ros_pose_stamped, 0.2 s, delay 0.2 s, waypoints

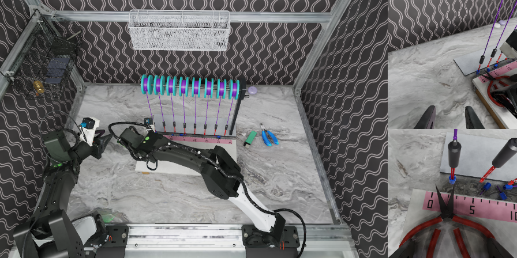R 334 136 84, 61 3 -79, 6 -100 1, 75. L 322 298 182, 81 -45 -37, -49 -87 0, 32. Camera -138 -21 921, 55 -1 -83, 0 -100 1
right_pose: {position: {x: 0.3341, y: 0.1363, z: 0.0844}, orientation: {x: -0.945, y: -0.032, z: -0.324, w: 0.003}}
right_gripper: {position: 0.0748}
left_pose: {position: {x: 0.3223, y: 0.2979, z: 0.1822}, orientation: {x: 0.800, y: -0.211, z: 0.544, w: 0.141}}
left_gripper: {position: 0.0320}

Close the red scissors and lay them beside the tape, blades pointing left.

right_pose: {position: {x: 0.3622, y: 0.1358, z: 0.0807}, orientation: {x: -0.945, y: -0.036, z: -0.326, w: 0.006}}
right_gripper: {position: 0.0754}
left_pose: {position: {x: 0.3220, y: 0.2970, z: 0.1824}, orientation: {x: 0.799, y: -0.213, z: 0.544, w: 0.138}}
left_gripper: {position: 0.0316}
